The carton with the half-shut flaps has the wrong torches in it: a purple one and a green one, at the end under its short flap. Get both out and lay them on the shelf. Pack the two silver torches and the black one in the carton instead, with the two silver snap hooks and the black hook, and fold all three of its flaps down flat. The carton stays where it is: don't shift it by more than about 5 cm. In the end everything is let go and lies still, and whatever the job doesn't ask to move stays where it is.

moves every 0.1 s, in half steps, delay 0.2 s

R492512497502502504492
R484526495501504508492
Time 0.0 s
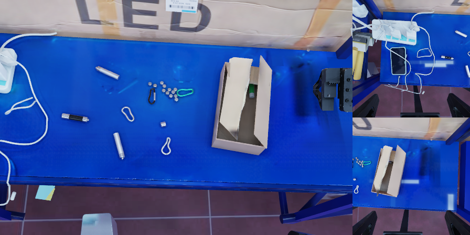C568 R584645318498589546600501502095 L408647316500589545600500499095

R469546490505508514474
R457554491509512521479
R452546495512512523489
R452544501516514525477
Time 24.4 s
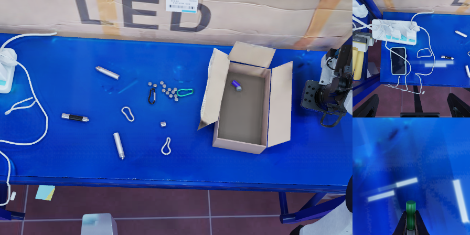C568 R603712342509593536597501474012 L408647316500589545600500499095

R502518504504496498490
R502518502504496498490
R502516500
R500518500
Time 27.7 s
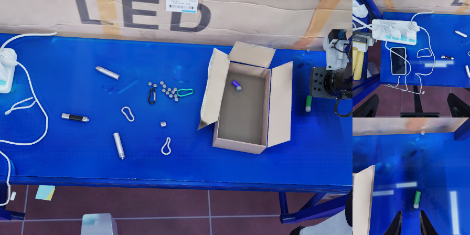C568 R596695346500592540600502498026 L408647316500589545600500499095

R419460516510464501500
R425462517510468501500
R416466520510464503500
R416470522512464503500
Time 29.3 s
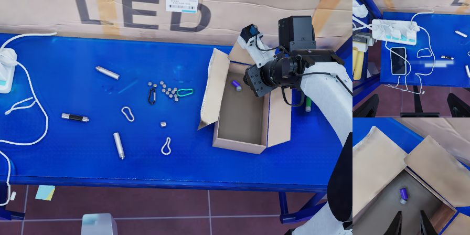C568 R560700353477590537586501552026 L408647316500589545600500499095

R479512507504492504500
R480512505504492502500
R482514505502492502500
R482510505502494502500
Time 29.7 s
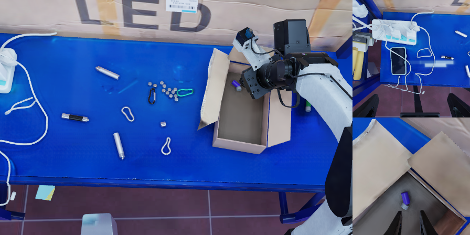C568 R558703354475589537584501554026 L408647316500589545600500499095

R484506505502494502500
R486500503
R488498501
R488498501
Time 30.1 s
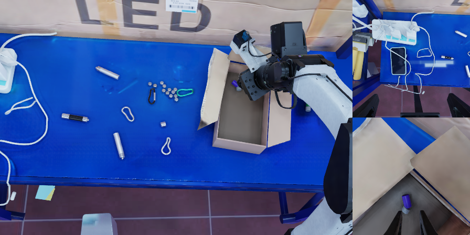C568 R558705354475589537584500555026 L408647316500589545600500499095

R488498499
R488498499
R488498499
R488498499
R488498499
R488498499
R492498499
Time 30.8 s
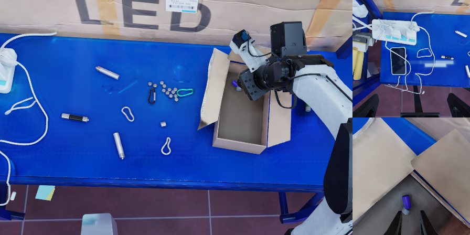C568 R557705354475589537583501555026 L408647316500589545600500499095

R496498502
hold
hold
R498504500
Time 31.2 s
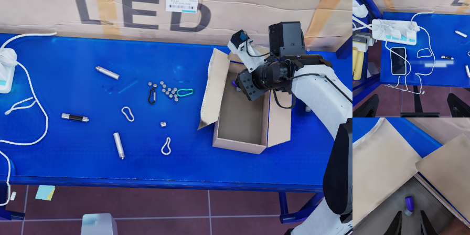C568 R556705354474589537583501556026 L408647316500589545600500499095

R498510500
R498512498
R496516498
R496518498
R496516500500502502500
R498516500
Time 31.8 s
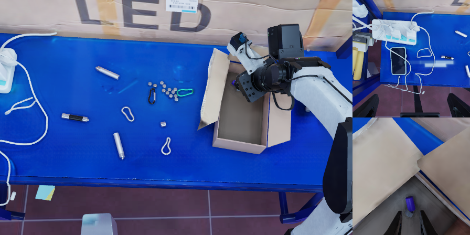C568 R556707354473589537582501557026 L408647316500589545600500499095

R498516502
R500514502
R500514502
R500516502
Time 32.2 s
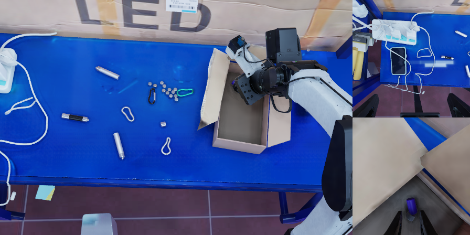C568 R556710353473589537582501557026 L408647316500589545600500499095

R500514502
R500516500
R500516500
R500516500
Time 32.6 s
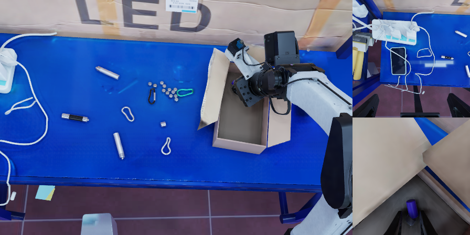C568 R556712353473589537582502557026 L408647316500589545600500499095

R500500500500500500500
R500500500
hold
hold
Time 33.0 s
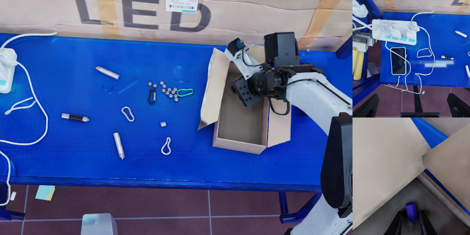C568 R555712354472588538582501557026 L408647316500589545600500499095

R500500500500500500481
R500500498500500500481
R502500500500500500491
hold
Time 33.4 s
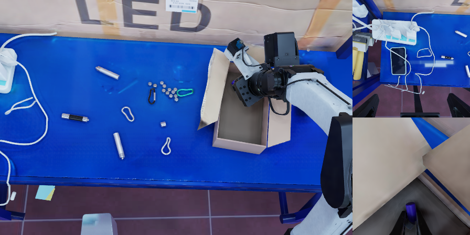C568 R555712354472588538582501557012 L408647316500589545600500499095

hold
hold
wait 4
R502486498498502500490
R502470496
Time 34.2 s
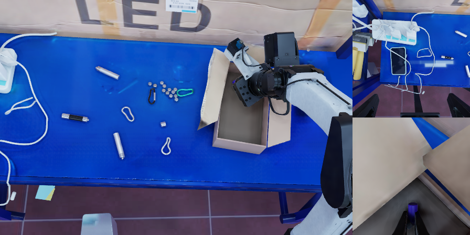C568 R555712354472588538582501557012 L408647316500589545600500499095

R511434493498506500490
R519398489500510500490
R537378483504516500490
R556374474506520500490
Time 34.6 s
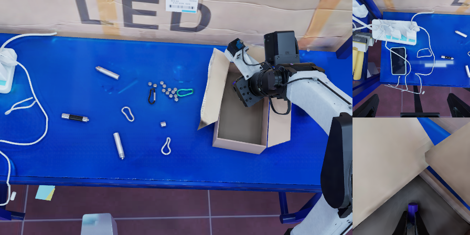C568 R555709352473590535582503557012 L408647316500589545600500499095

R575406459502524500490
R582438450498526500490
R572460451496524500490
R570474447496522500490
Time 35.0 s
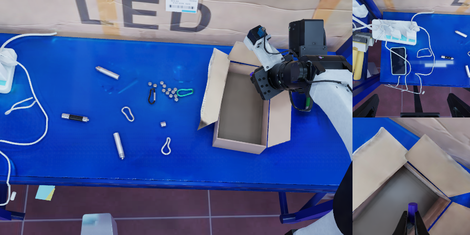C568 R566693350476588542587501549012 L408647316500589545600500499095

R570482445496520500490
R576482441496522500490
R553482458500514500490
R551482458500512500490
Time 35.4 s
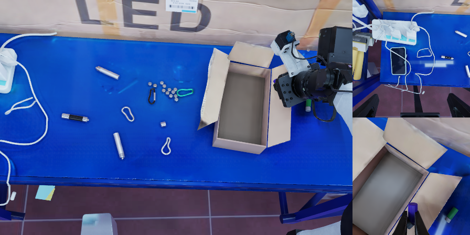C568 R578692342481589542593502537012 L408647316500589545600500499095

R555486456500512500490
R570490447500516500490
R574500445502520498490
R568510447502518498490
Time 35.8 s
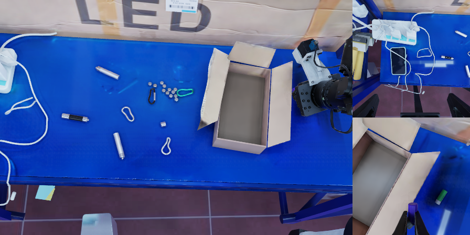C568 R588691336485589542596502529012 L408647316500589545600500499095

R543508465502512498490
R531518482504508498490
R525528492508504497490
R521548493508506497490
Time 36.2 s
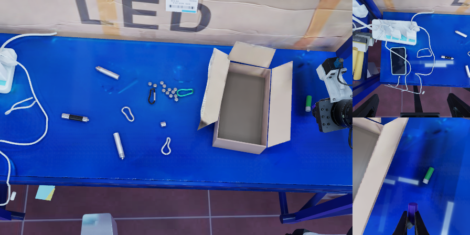C568 R597695328488590541598503520012 L408647316500589545600500499095

R520556497508508497490
R516554505508506497490
R517548511508508497490
R519538513508508497490
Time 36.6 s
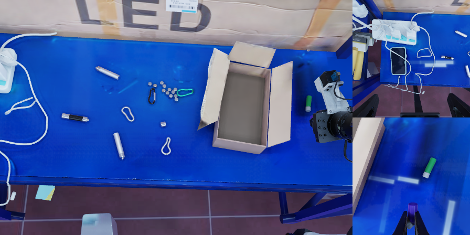C568 R598706325489591541598504518012 L408647316500589545600500499095

R517528513508508495490
R517522511508508495490
R515520509508508497490
R516516507506508496490
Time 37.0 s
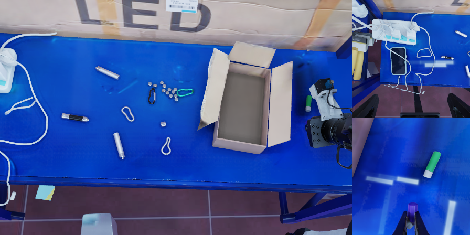C568 R599712326490590542598503517012 L408647316500589545600500499095

R514512507504508498490
R512510507504508498490
R512508505502508498490
R510512501502508498490
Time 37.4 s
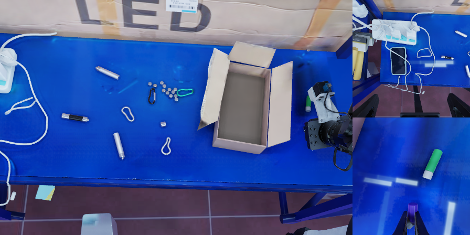C568 R599715326491589544599502517012 L408647316500589545600500499095

R510514501502506498490
R510510499502506498490
R510504501502506498516
R508504497500506500516
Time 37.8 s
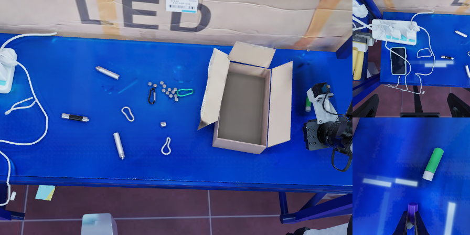C568 R600717327491589545599502516012 L408647316500589545600500499095

R506504496498506500513
R506504494498506500500
R506504494498506500500
R506504494498506500500
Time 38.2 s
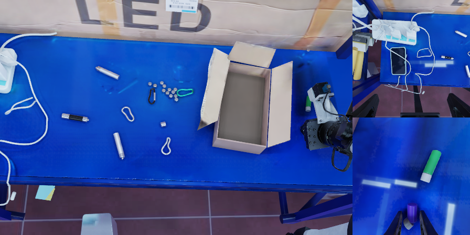C568 R600717327491589545599501516026 L408647316500589545600500499095

R506504494498506500500
R506504494498506500500
R504504494
R504504494
R504504494
R504504494
R504504494
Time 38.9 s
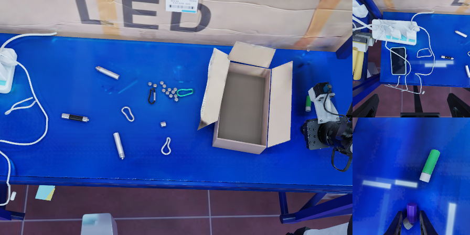C568 R600717327491589546599502515026 L408647316500589545600500499095

R504504494
R502488494
R500474494
R494434496498506498500
R490396497498508498500
R487362507502508498500
R483354509504508498500
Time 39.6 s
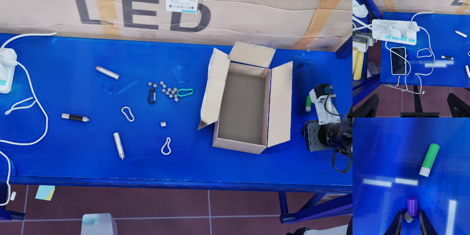C568 R601713325493590543599502511026 L408647316500589545600500499095

R466382494500508502500
R451410482494510504500
R429440477494514506500
R417452480496518504500
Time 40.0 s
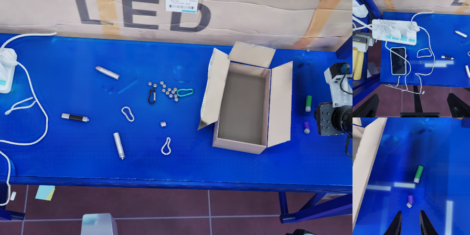C568 R598694327497588547600500508026 L408647316500589545600500499095

R431460485500518502500
R433468485502520500505
R431478485500522500505
R421482482500524500500
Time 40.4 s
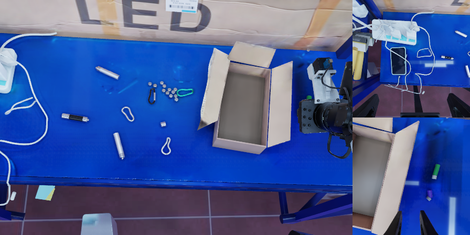C568 R585689326497589545600501503028 L408647316500589545600500499095

R445484486502520500500
R451486486504524500500
R447484488504526500500
R425484487504524498500
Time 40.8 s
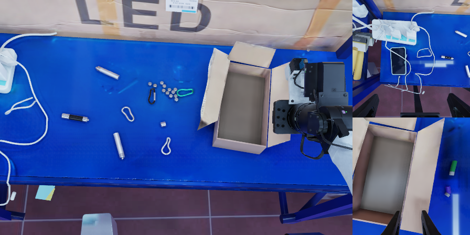C568 R573689324500590544600501497031 L408647316500589545600500499095

R449482490504520500500
R452482493504524500500
R448480498506526498500
R424478497506522498500
